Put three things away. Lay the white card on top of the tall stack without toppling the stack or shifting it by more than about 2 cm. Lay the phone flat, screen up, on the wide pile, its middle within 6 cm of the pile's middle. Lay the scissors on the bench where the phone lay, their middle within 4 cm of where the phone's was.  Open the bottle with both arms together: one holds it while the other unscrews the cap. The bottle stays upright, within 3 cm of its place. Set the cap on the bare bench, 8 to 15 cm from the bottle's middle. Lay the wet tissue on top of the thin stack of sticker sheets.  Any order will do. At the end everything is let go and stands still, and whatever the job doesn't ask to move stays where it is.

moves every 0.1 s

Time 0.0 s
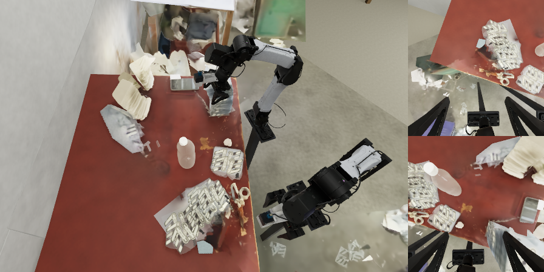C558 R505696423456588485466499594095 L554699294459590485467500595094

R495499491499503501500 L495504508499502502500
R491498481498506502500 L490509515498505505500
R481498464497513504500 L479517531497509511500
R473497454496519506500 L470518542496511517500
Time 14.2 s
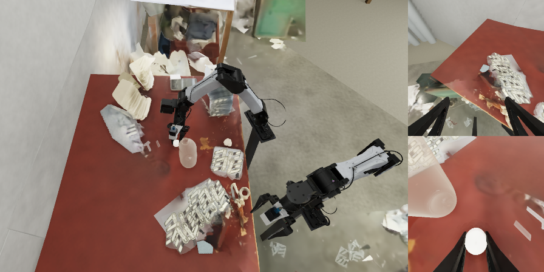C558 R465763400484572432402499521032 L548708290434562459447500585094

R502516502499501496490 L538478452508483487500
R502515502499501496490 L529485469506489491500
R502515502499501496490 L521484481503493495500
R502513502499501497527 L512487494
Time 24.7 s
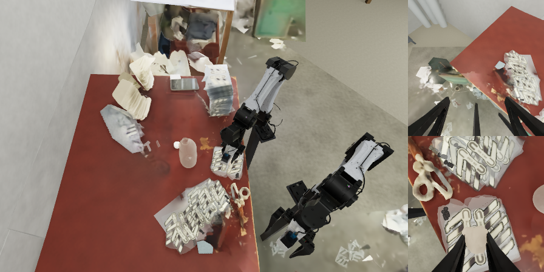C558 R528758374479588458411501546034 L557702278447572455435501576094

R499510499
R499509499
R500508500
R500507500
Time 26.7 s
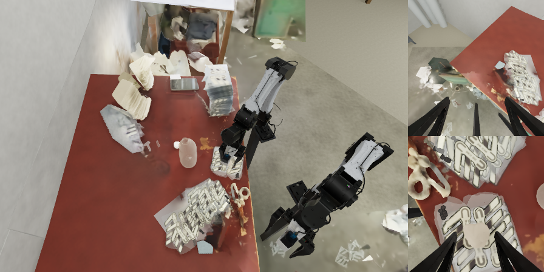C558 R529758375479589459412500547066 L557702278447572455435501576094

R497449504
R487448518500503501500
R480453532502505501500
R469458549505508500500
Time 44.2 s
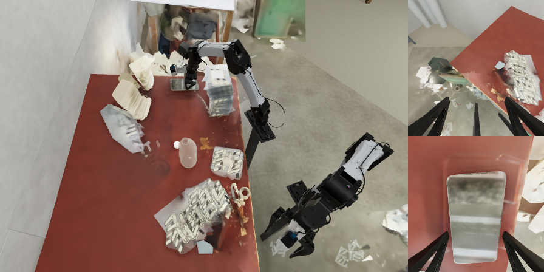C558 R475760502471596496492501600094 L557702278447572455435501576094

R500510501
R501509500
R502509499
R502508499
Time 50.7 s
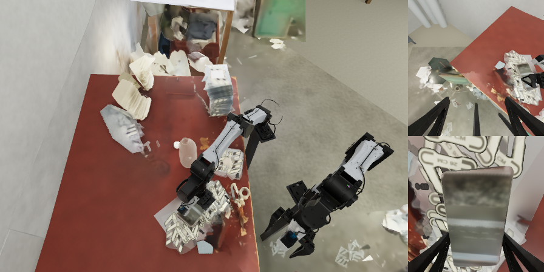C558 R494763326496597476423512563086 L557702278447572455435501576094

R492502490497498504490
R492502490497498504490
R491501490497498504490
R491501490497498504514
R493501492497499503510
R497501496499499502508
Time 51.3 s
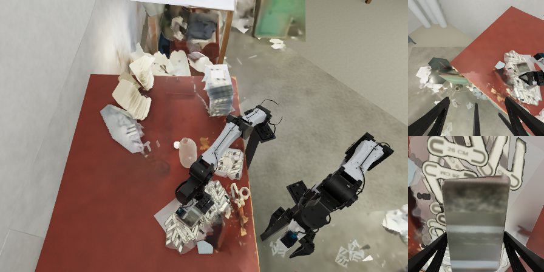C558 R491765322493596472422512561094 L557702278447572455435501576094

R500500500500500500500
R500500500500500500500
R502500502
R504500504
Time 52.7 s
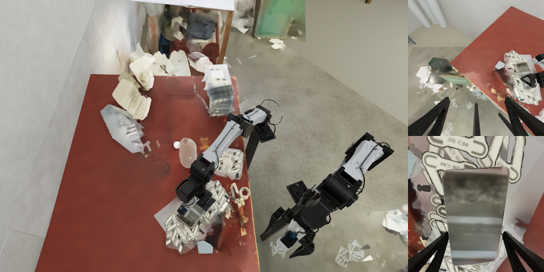C558 R494762326495597475421511560094 L557702278447572455435501576094

R553452501494478506500
R568456491491470508500
R578461484489465510491
R578463479486463510491
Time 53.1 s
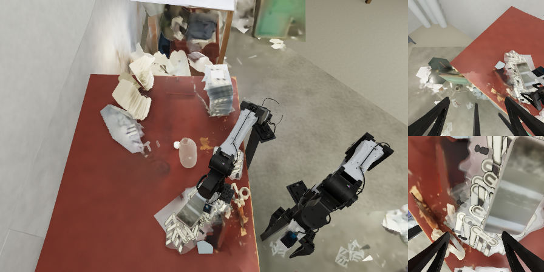C558 R517756328500597474407509535088 L557702278447572455435501576094

R570467480485465510482
R563470483485467509482
R546476486486474507482
R533481488488480505482
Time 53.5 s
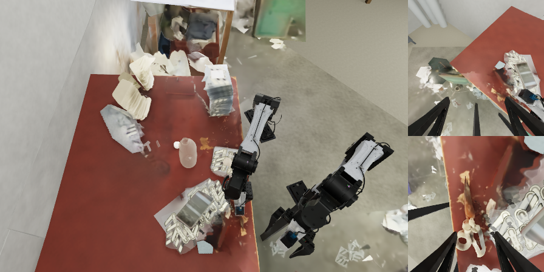C558 R537754325505595468400506503062 L557702278447572455435501576094

R517490490489488504485
R508498492491494503493
R502494494492497502500
R501485492492498502500
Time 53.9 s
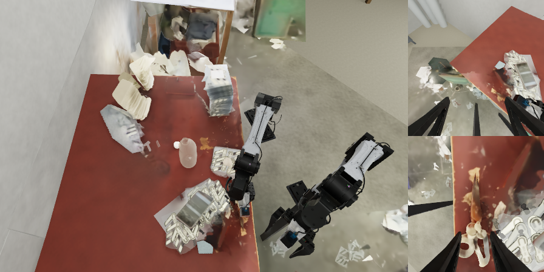C558 R539758325506594467400505496051 L557702278447572455435501576094

R501481491492498502500
R502482494493499501500
R503482495494499501500
R503482496494499501500
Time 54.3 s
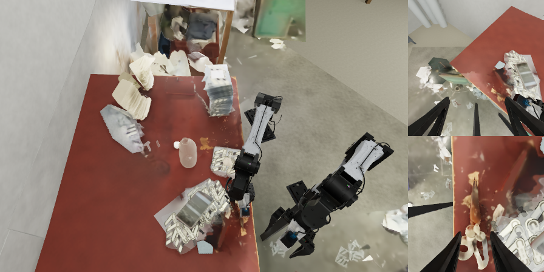C558 R539758324505593465400504496051 L557702278447572455435501576094

R503483497495499501500
R502485497496499501500
R502491497
R502499499
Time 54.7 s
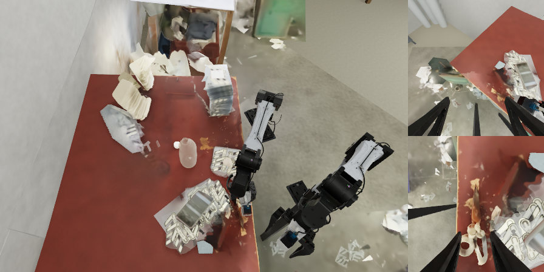C558 R540753323505592461400503495051 L557702278447572455435501576094

R501502500
R500502500
R499502500
R499502500
R499502500
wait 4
R499508493500501501500
R499515485499501501500
R499525483
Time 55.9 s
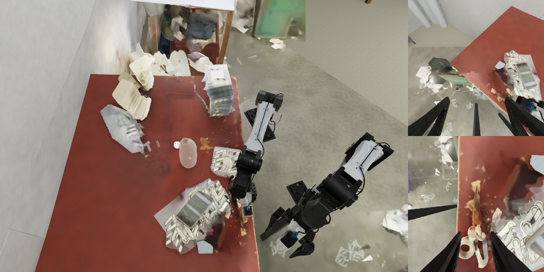C558 R540755321505592460400503494051 L557702278447572455435501576094

R499533483499502502500
R498533489500503502500
R497532494500503502500
R497527499501503501500
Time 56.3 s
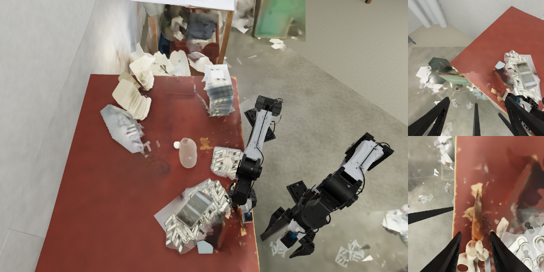C558 R541762318504591459400502493051 L557702278447572455435501576094

R496523500
R496519501
R497516501
R498515503502503500500
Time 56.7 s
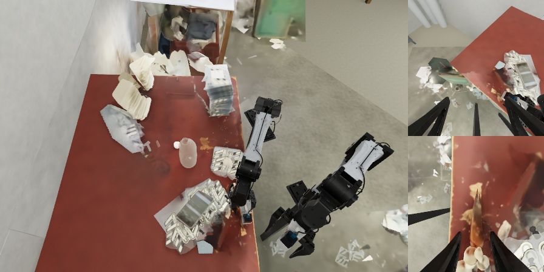C558 R540764317504591458400501494051 L557702278447572455435501576094

R498514504502503500500
R498514504502502500500
R498513504503502500500
R498512504503502500500
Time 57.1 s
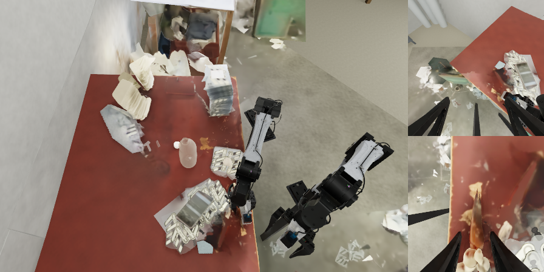C558 R540766317504591458400501494051 L557702278447572455435501576094

R498511504503502500500
R498508503502502500460
R499504502501501500460
R499501501500501500469
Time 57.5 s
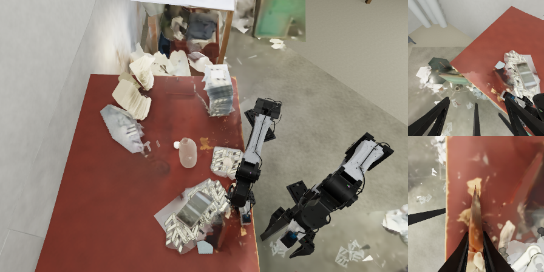C558 R540768317503591459400502495025 L557702278447572455435501576094

R499501501500500501476
R499501501500500501476
R499501501500500500476
R500502501
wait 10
R500502501
R500501501
R501490501
R502478501
R502463502
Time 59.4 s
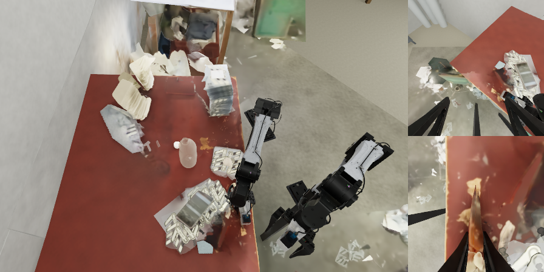C558 R540767318503591460400502496025 L557702278447572455435501576094

R502447502
R495433511498502501490
R488420518495504502490
R479410533492507502490
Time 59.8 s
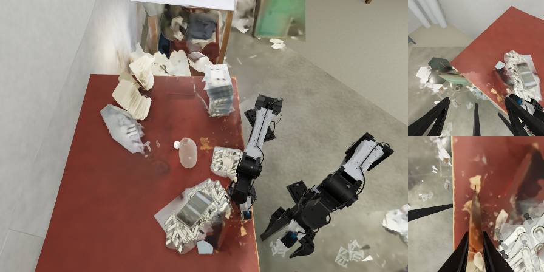C558 R540758322503593463400502497025 L557702278447572455435501576094

R470406542491509502490
R466410551491509502490
R470419555493508501490
R474427557494507500490
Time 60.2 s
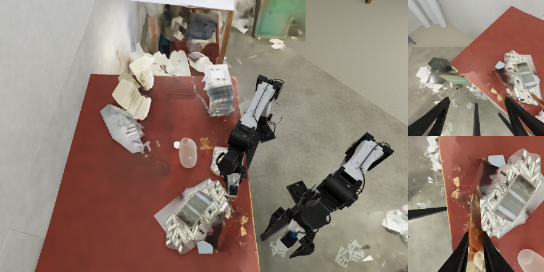C558 R526735337494590457401500512025 L557702278447572455435501576094

R476429556494506500490
R475427556492506501490
R474423555490506503490
R474425557490506503490
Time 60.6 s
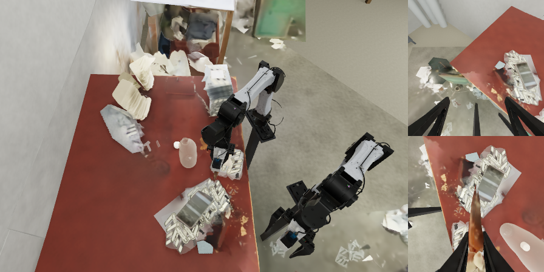C558 R512720355488589456403500526025 L557702278447572455435501576094

R474428558490505504490
R474435559491506504490
R474441560492506504490
R474448561492506504490
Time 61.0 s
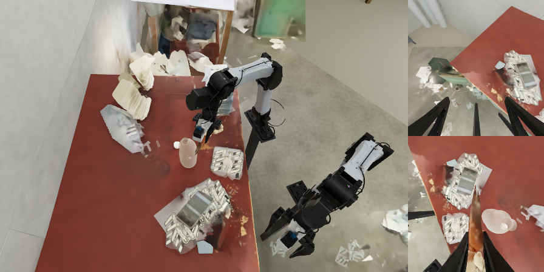C558 R497705376478586453408499540025 L557702278447572455435501576094

R472454560493507504490
R469469559495508503490
R466481557496508502490
R466490557497509502490
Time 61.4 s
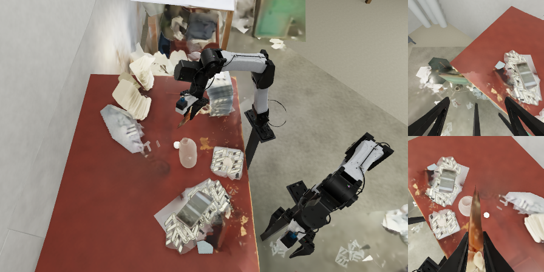C558 R482699398469584456416498555025 L557702278447572455435501576094

R465493558497510504490
R467497558497510505490
R467499558498511506490
R467503558498512508490
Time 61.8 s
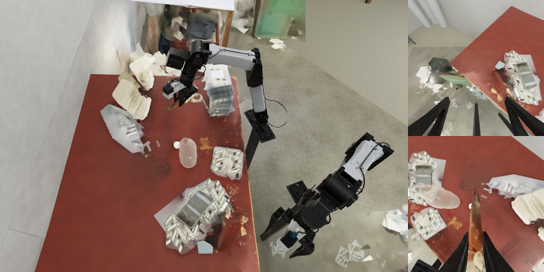C558 R472705418465586462426500568025 L557702278447572455435501576094

R466506559499513509490
R470511561500514510490
R473517563501515509490
R477522565501515508490
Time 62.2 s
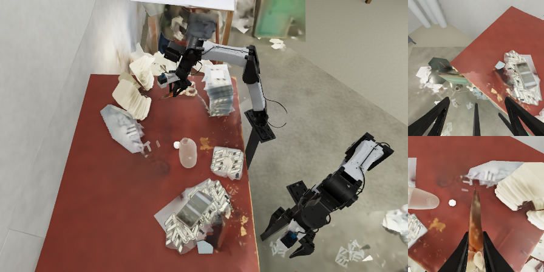C558 R463715442457585471442498581025 L557702278447572455435501576094

R479523567502516508490
R484524569503516507490
R488524569503516506490
R493525569502516504490
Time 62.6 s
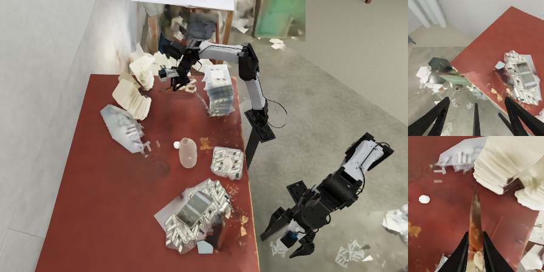C558 R461728462453586480456497590025 L557702278447572455435501576094

R498526569502515503490
R504528568501514501490
R509529567500514500490
R511528563500512500490
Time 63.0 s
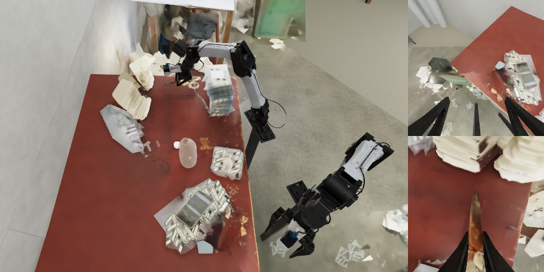C558 R464744487454588489475500597025 L557702278447572455435501576094

R513528560499511499490
R510523546500508500490
R506517535500505500490
R498507520502501503490
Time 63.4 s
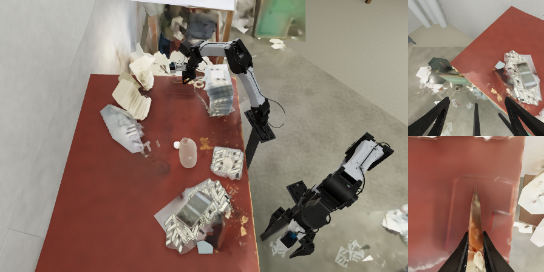C558 R471758502459591492488504599025 L557702278447572455435501576094

R494502509502499504490
R491496504503497505490
R493496502502497505490
R494495501502497504490
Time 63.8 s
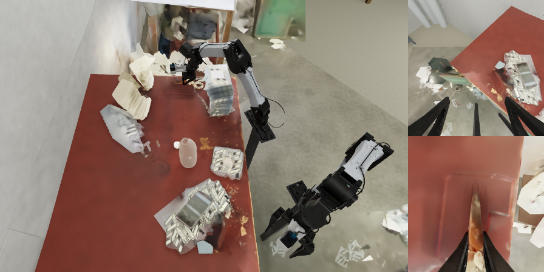C558 R470761504457590493488502599025 L557702278447572455435501576094

R495495500501498503490
R495492500501498503490
R495491500501498503490
R495490500501498503490
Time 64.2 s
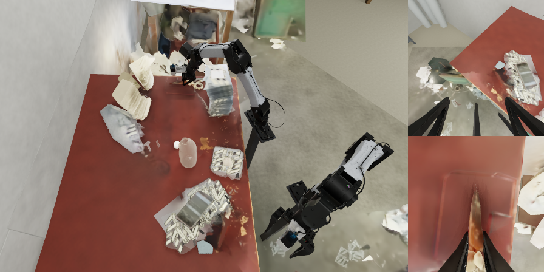C558 R470762504457590493488502599025 L557702278447572455435501576094

R495490499500498503490
R496490499500498503490
R496490499500498503490
R496490499500498503530
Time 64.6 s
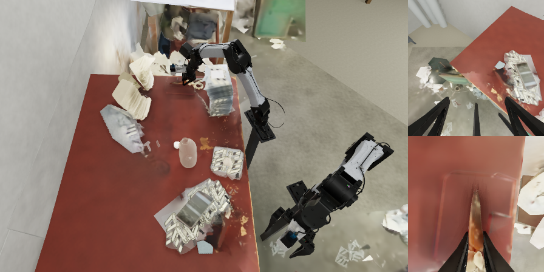C558 R470762504457590493488501599027 L557702278447572455435501576094

R496490499500498502530
R496491499500499502525
R497492499
R499495498
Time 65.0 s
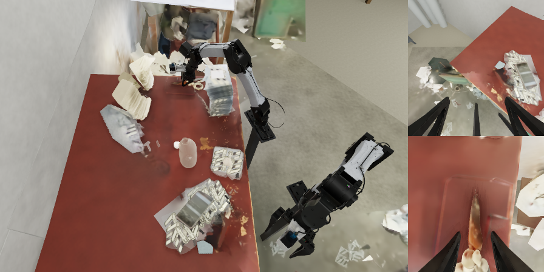C558 R469761504455589493487501599054 L557702278447572455435501576094

R500496498
R500497499
R500497500
R500497500
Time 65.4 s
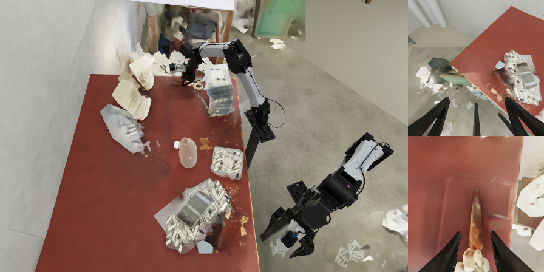C558 R469760504456589492486502599054 L557702278447572455435501576094

R500497500
R499497500
R500497500
R500497500
R499497500
R499498500
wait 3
R500489500
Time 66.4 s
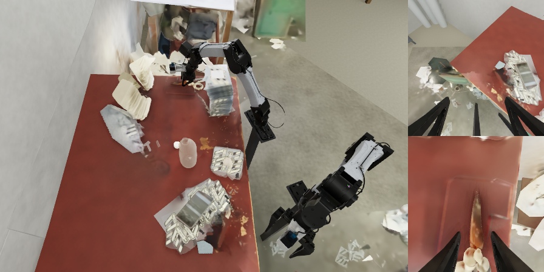C558 R469760504456589492486502599054 L557702278447572455435501576094

R500479501
R500462501
R501451500
R503456497
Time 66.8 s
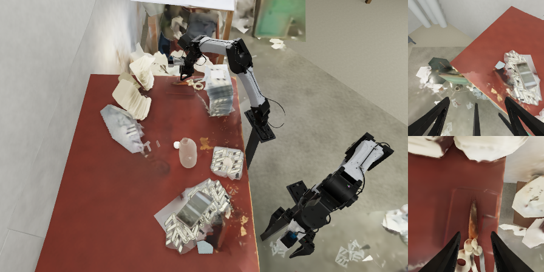C558 R466747505453588495486498599054 L557702278447572455435501576094

R506467495
R509488493497500496500
R509503493496500495500
R508509495496500496500
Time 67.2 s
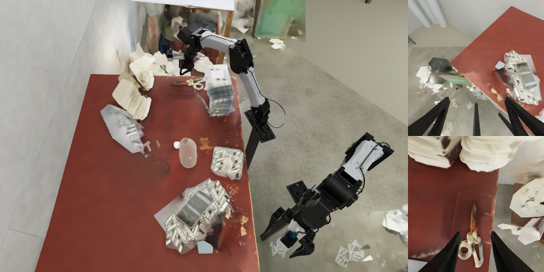C558 R467739505453588494486499599054 L557702278447572455435501576094

R505508497497500497500
R503507498
R502507499
R501506500
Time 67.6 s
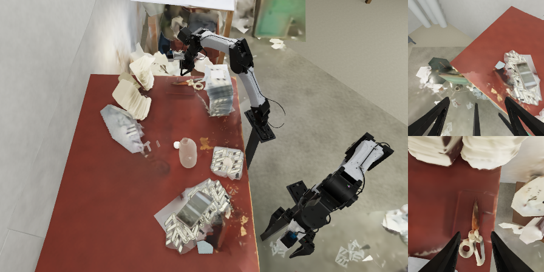C558 R468739504454589493486500599054 L557702278447572455435501576094

R501506500
R501506500
R500506500
R500506500
R501506501
R501505501
R501505501
R500505500
R500505500
R500505500
R500504500
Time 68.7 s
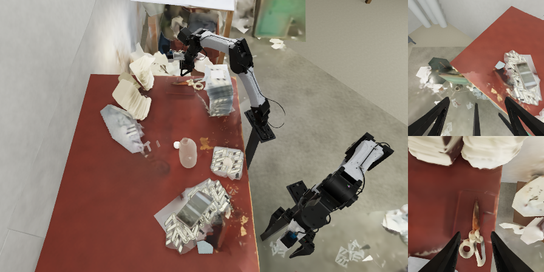C558 R468740504455589493486501599054 L557702278447572455435501576094

R500503500
hold
hold
hold
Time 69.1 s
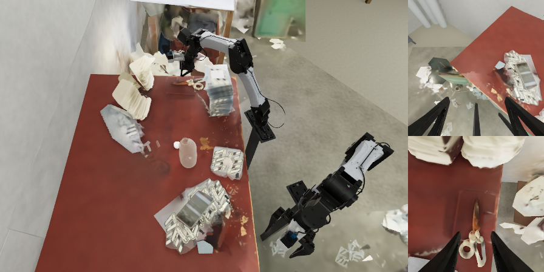C558 R468741504455589492486501599054 L557702278447572455435501576094

hold
hold
hold
hold
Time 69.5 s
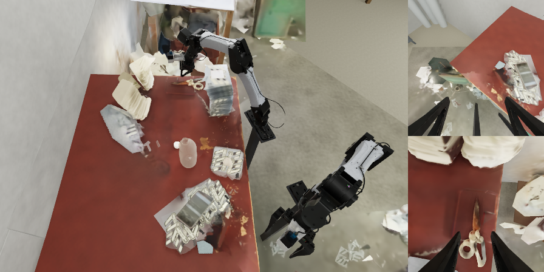C558 R468741504455589492486501599054 L557702278447572455435501576094

hold
hold
hold
hold
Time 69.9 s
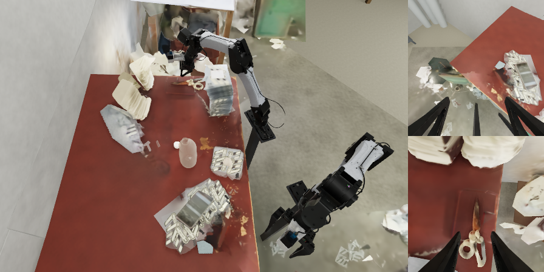C558 R468741504455589492486501599054 L557702278447572455435501576094

hold
hold
hold
hold
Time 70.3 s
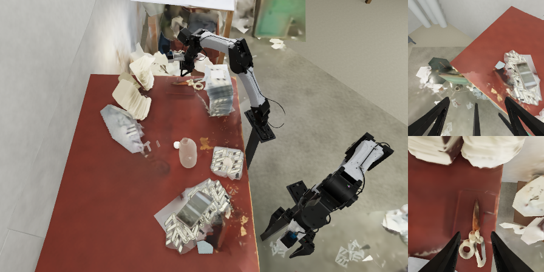C558 R468741504455589492486501599054 L557702278447572455435501576094

done
